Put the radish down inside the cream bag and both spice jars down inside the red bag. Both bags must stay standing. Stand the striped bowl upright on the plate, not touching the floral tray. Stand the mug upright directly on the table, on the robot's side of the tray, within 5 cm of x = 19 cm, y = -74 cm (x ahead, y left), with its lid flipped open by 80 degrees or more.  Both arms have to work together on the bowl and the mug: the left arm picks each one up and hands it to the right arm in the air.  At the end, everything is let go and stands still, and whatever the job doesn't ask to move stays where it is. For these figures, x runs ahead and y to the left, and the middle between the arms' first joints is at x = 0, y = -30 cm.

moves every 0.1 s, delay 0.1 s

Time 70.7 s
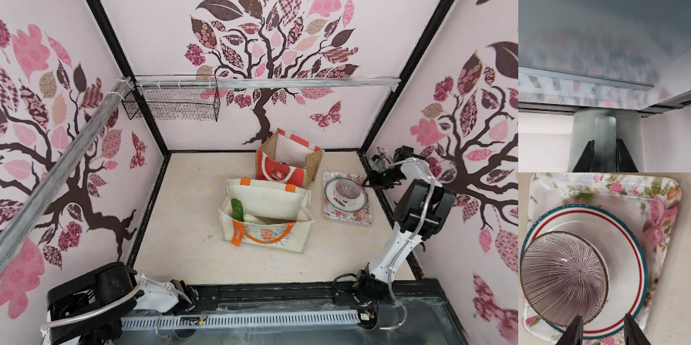C550 R622691388475592531596526499034 L380709271479577561405500468014

R475480493506490498500 L513467511502502496490
R463468488509486497500 L516453517501505496490
R452452486514482495500 L522446533497512499490
R449440488519481494500 L530445548494518501490
R449441486520481494540 L539449559494522502490
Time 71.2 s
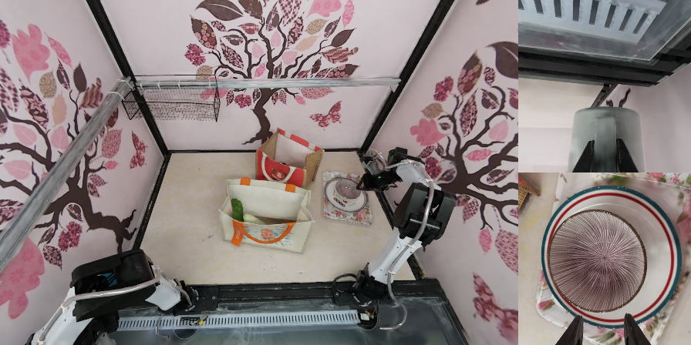C550 R612687383472591530596525513034 L382696277481577560403496475014

R450447484519482495540 L544452559494523501490
R451453483518482495540 L546456555495522501490
R451454483519482495523 L545455552495522502490
R451453482520482495514 L543452548496522505490
R451453481521482495500 L541450545497523507490
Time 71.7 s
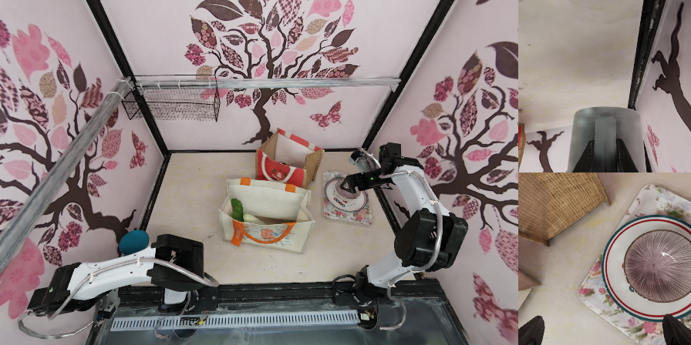C550 R592670374468586540591516539095 L398675303494580560403482513014

R451453480522481495500 L542450542499523507490
R452455480523481496500 L543450540501524508490
R453456479523481496500 L545450538504525508490
R454456478524481496500 L546450538506527508490
R454456477525481496500 L548451536509528507490
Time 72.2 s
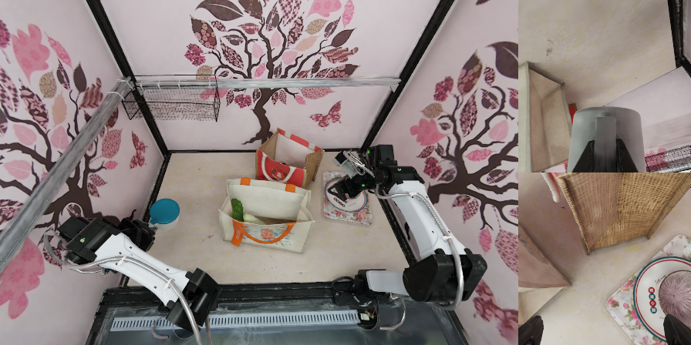C550 R572656364459577549577501563095 L419654322511577563421468552014

R455457477526481496500 L551453536511529506490
R457458476527482497500 L553458533512530503490
R458458476528482497500 L554461534514531502490
R459458476529483498500 L557466533515532500490
R459457476529483499500 L561469532517533498490
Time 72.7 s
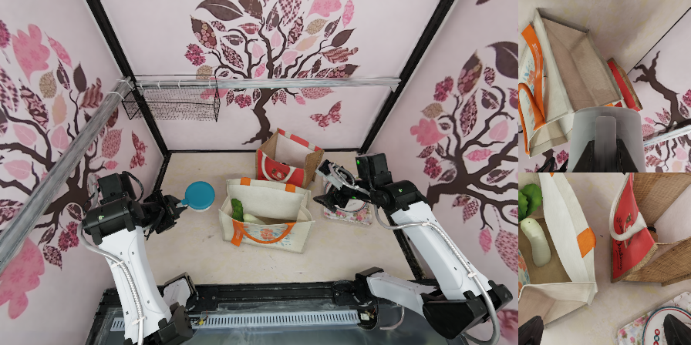C550 R551645351445566552554481582095 L445639333540571559457458580014

R460457476530483501500 L566472529518534496490
R461457475530484502500 L570474528519534495490
R462458474529484504500 L573478525519534494490
R463457473528485505500 L575481524519533492490
R468461477525487506500 L566485520517528492490
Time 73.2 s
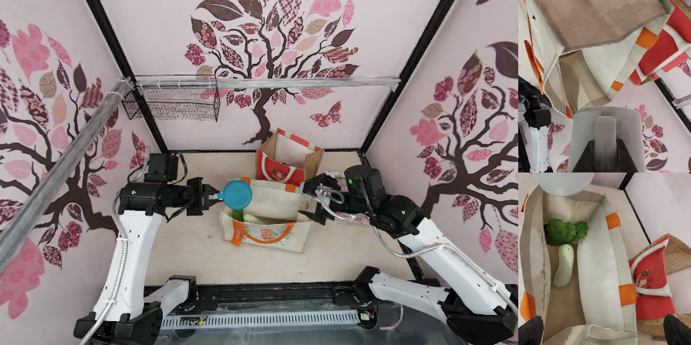C550 R533635336430553548527457586095 L475636338569563536499451587014

R473464479522489507500 L559489517514524492490
R483471486516494507500 L541493514511516494490
R490474490512497507500 L528496512508510496490
R497476497510500507500 L515494512508505497490
R500478501508502507500 L509493512507502497490
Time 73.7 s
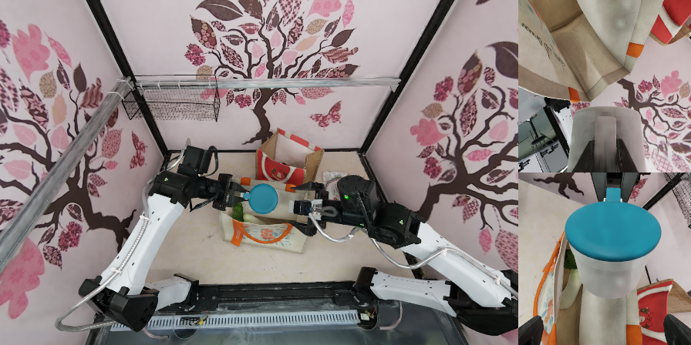C550 R523631327421545541512445583095 L493636338580557518519446582014

R502479502507502507500 L506493512507501497490
R502479502507502507500 L505493512507501497490
R502479502507502507500 L505493511507501497490
R503479502507503507500 L505494511507501498490
R502481501506502506500 L504495510506500498490
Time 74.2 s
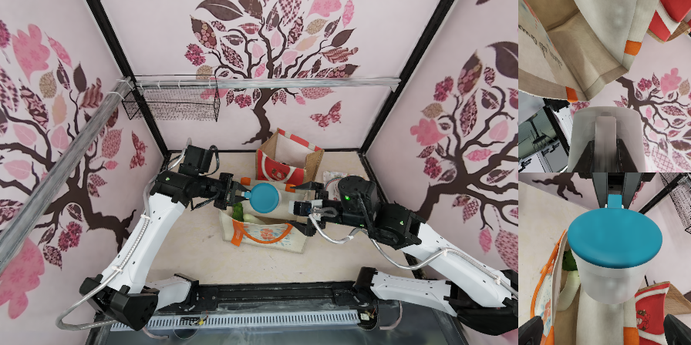C550 R522630327420543543513443581096 L494636339581555519519445581014

R501487501504502504500 L503496508504500499490
R500494501 L502497505503500499490
R499499501 L501498503
L500498501
hold
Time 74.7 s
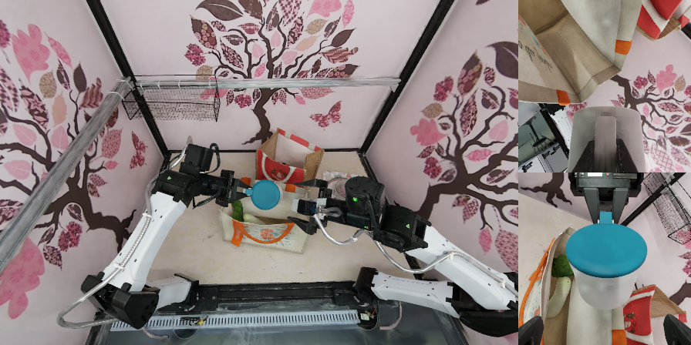C550 R523626327419537546517440578095 L495635342582553521518441579014

hold
hold
R495500503499500501500
R491498506500500502500
R482499513
R476500518501500503500
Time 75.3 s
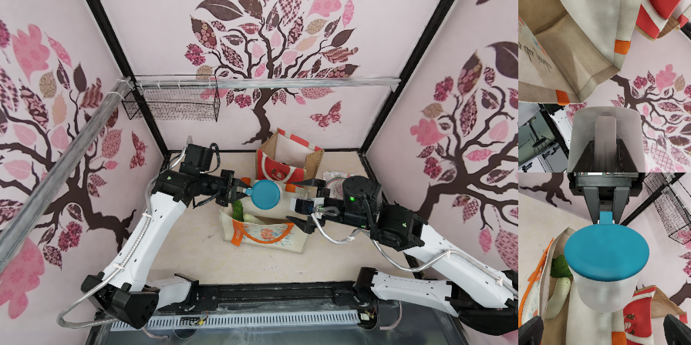C550 R521626329420537546517440578096 L495635342582553521518441578014

R472503519501500503500
R473502518502500504500
R480499514502500504500
R483500510501500503500
R486502508
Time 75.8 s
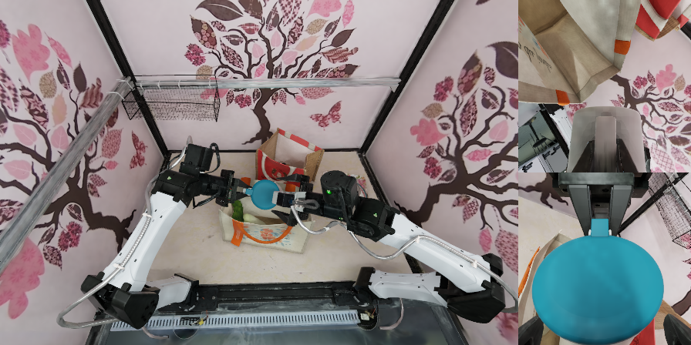C550 R512630335419537546517439578096 L495635342582553521518441578014

R487504507
R489503506
R490503505
R492502504
R493504504499500500500
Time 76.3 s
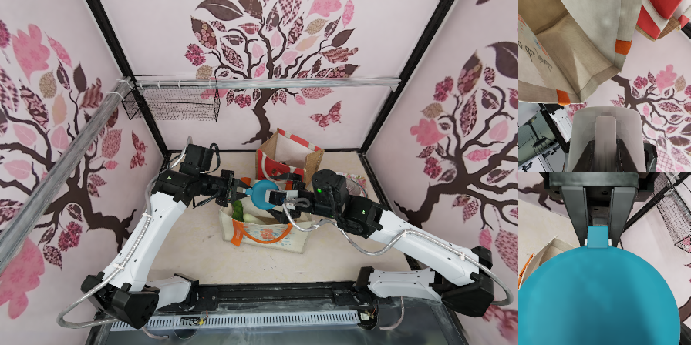C550 R507631337419536546517439577096 L495635342582553521518441579014

R494506504498501499500
R495506503
R497504502
hold
R500499501499500501493
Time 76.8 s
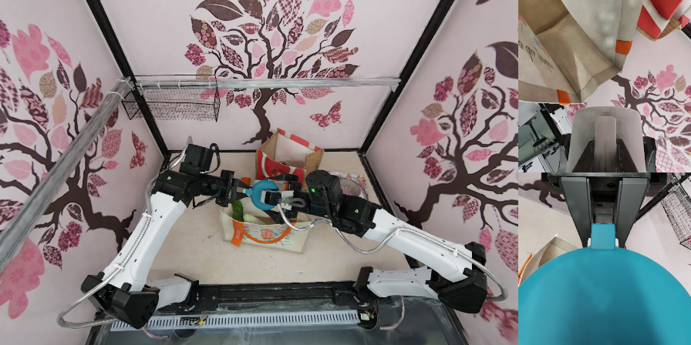C550 R505634338420538546516440578096 L495635342582553521518441579014

R500500500499500500493
R500500500499500500486
R500500501499500500486
R500500501499500500486
R500499501499501500486
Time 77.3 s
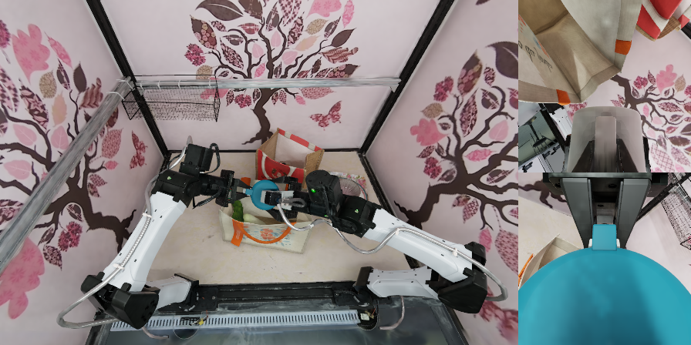C550 R505634338419538545516440578082 L495635342582553521518441579014

R500499501499501500493
R500499501499501500493
R500499501499500500493
hold
hold
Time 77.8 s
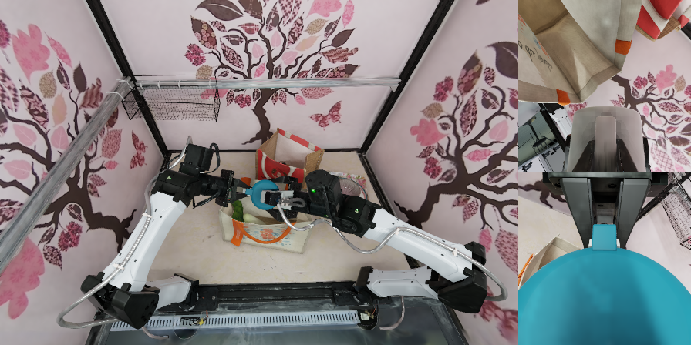C550 R505634338419538545516440578081 L495635342582553521518441579014

hold
hold
hold
L501500500500500500528
L501500500501500500528
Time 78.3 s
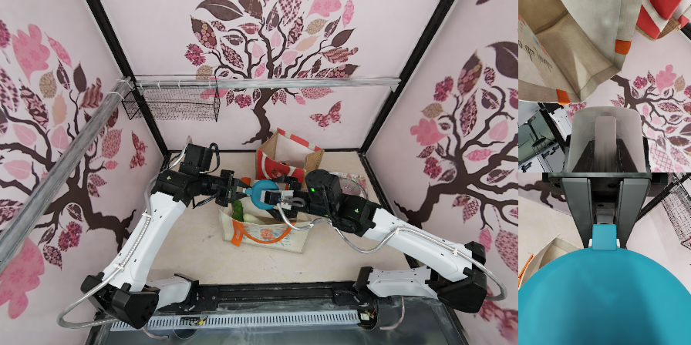C550 R505633338420538545516440579081 L495634342582553521518441579016

L500500500500500500521
R501495500
R501493499503500502490 L499502502
R501492500503500502490 L500502502
R505493498503499502490 L493503498500502501500
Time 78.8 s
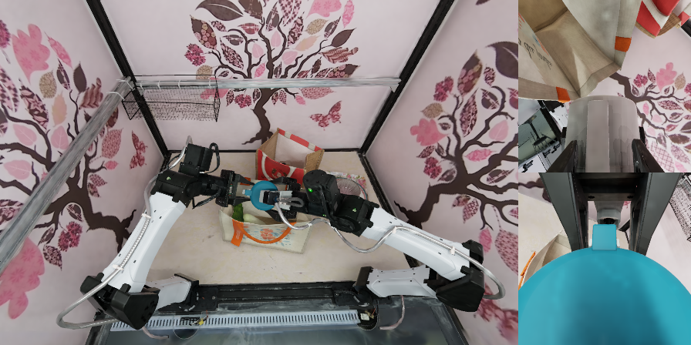C550 R505635338420541545516442580081 L495634341583553520518441578040

R508495495502499501490 L486503494499504502500
R517497492501498500490 L469502499500500503500
R523502488499496499490 L456502506501495505500
R544509495495499498490 L455508511502489506500
R561514501491501497490 L461513511502486508500
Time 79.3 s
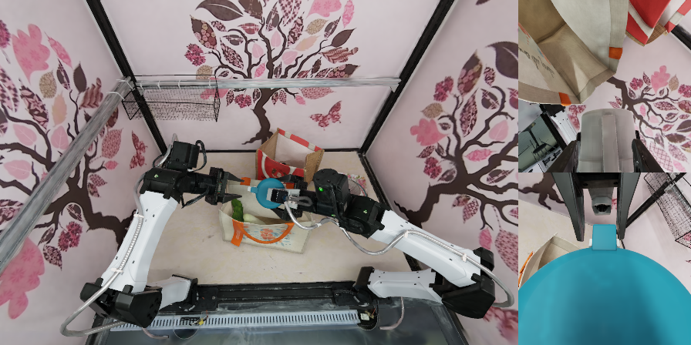C550 R511631338419537546519442579081 L485632344580553527516437576040

R573516508490505498490 L474513504500489506500
R574517508489506500490 L481514501498491505500
R571522505490506502490 L488514501497494504500
R568525504490507504490 L491515502496496503500
R565533501490508506490 L493514502496497503500
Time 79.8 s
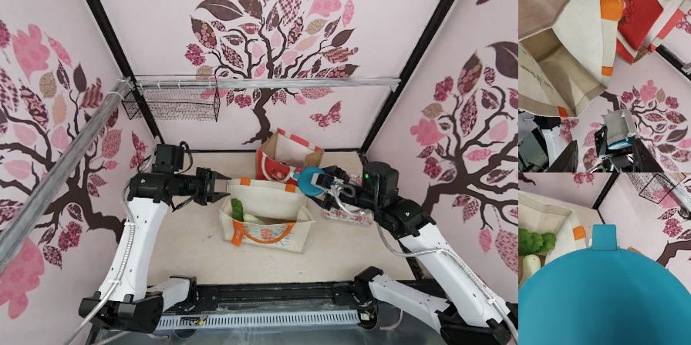C550 R544630347429536561538448576081 L477632345576554536511434575040

R562537499491508508490 L494513502496497503500
R558547496492508509490 L495513501496497503500
R554553495492507510490 L495513501496497502500
R550559492493507512490 L496511501497498502500
R548559491495507513490 L497506500
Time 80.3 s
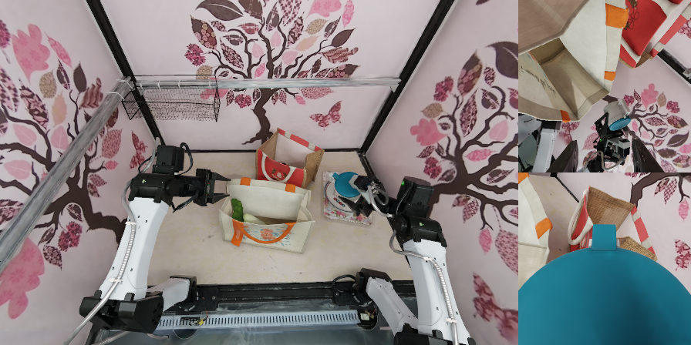C550 R577645351447537576564459565081 L476635345574556536511436576040

R546560486497507513490 L498502500
R544558484499508513490
R543558479501509514490
R541561476501511515490
R537558472502513515490
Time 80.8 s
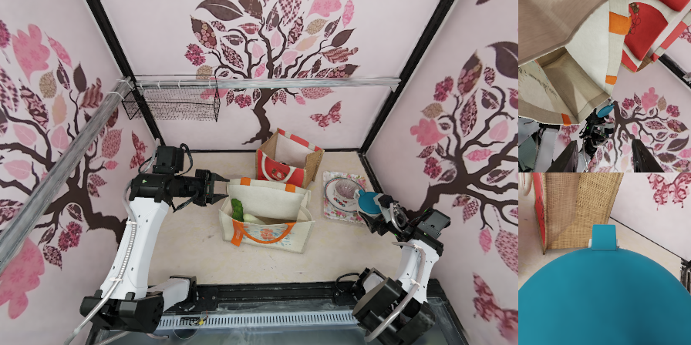C550 R604670347464537586585475547081 L476635346573557537511437577040

R532553470503514514490
R528546471505514511490
R526541472506514510490
R515540480507510508490
R507540487507507506490
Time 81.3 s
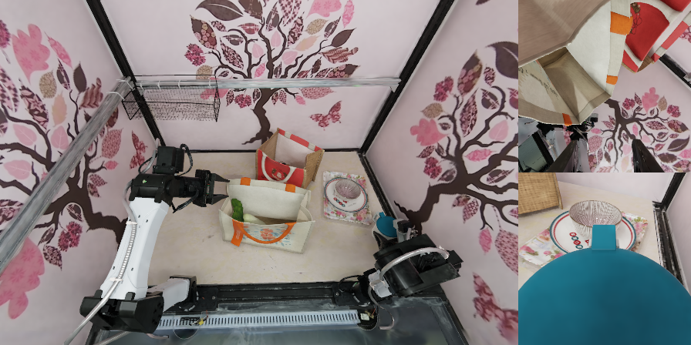C550 R624693334485537592597490520081 L476636346573558537511437577040

R493536495507502506490
R488531499507500506490
R485519501507499507490
R483511502507499508490
R482503502506499509490
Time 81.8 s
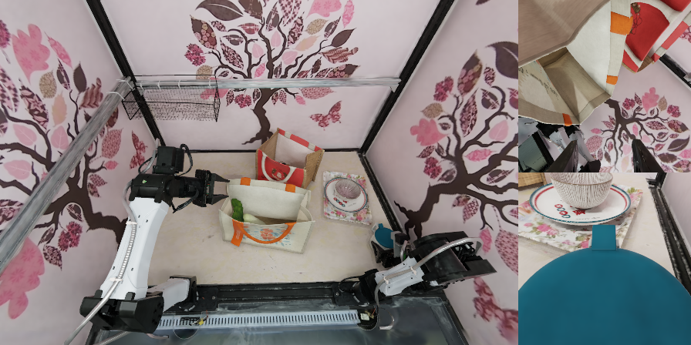C550 R627709332488536592599493516081 L476636346573558537511437577040

R480502500505499510490
R480502499503499510490
R480502499502499510490
R480502499502499510490
R480502499501499510490
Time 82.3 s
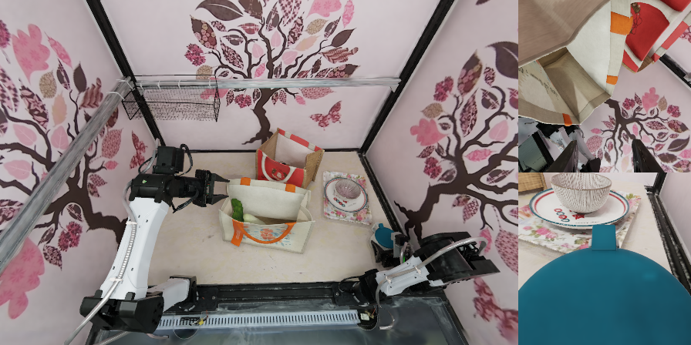C550 R627709332488533594599493516081 L476636346573558537511437577040

R480502499501499510490
R481502499501499509490
R485502499501500508490
R490501499500500506490
R495500499500500504490
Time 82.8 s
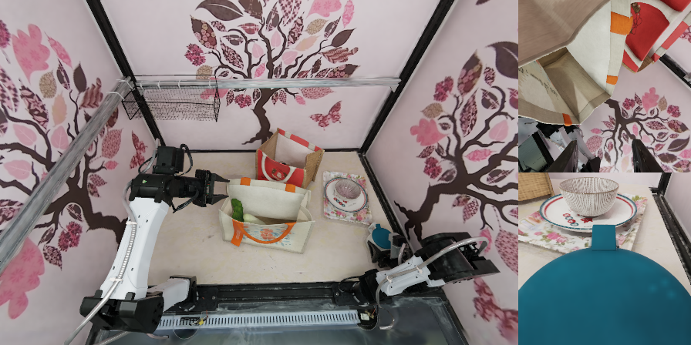C550 R623709332485530594599498516081 L476636346573558537511437577040

hold
hold
hold
hold
R502501500
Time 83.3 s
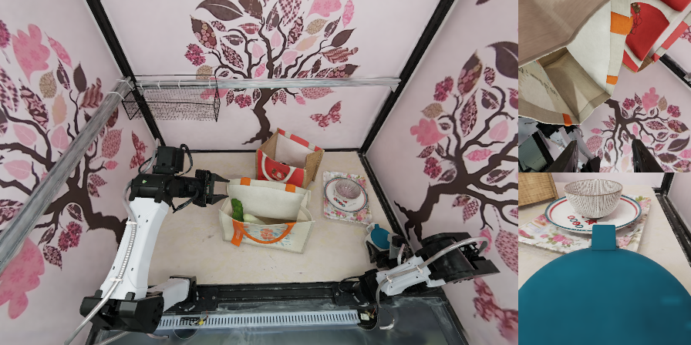C550 R622709332484530594599501516081 L476636346573558537511437577040

R502501500
R502501500
R502501500
R502501500
hold
R502501500499500499516
R502501500499500499516
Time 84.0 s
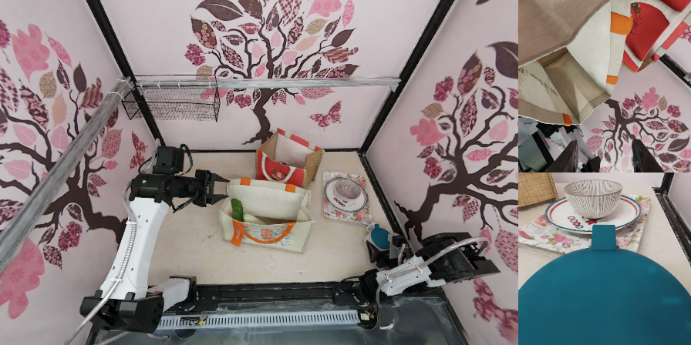C550 R622709332484530594599502516083 L476636346573558537511437577040

R502500500499500499512
R502499501
R502498501
R501498501
R500495500502500499500
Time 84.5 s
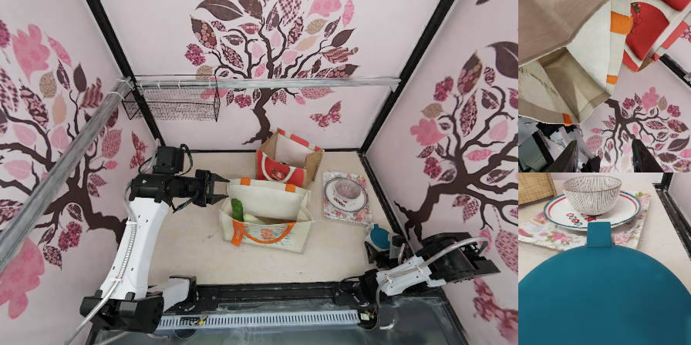C550 R622710332484531594599502516095 L476636346573557537511437577040

R498492500502500501500
R497485501503500502500
R496479501505501502500
R496475501506501502500
R495473501507501503500
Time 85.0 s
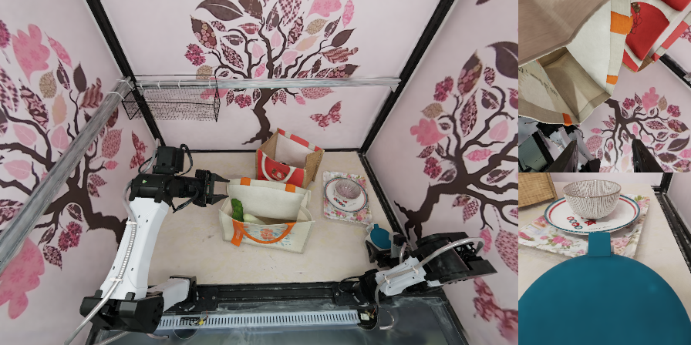C550 R622707332485531594599501516095 L476636346573557537511437577040

R496475501507501503500
R498477501507501502500
R498482501506501501500
R499486501505500500500
R499489501505500500495
